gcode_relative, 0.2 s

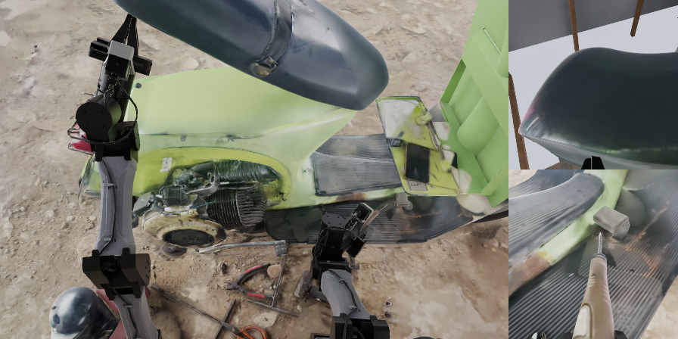R 325 -350 77, 59 -73 -34, -76 -65 7, 27. L 458 172 627, 50 -35 79, -1 -91 -41, 0. Camera -108 -12 965, 58 -4 -82, -2 -100 3

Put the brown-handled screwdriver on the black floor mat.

T1 G91 G1 X4.9 Y-10.0 Z-18.6 A0.8 B0.8 C-0.5 S20.8
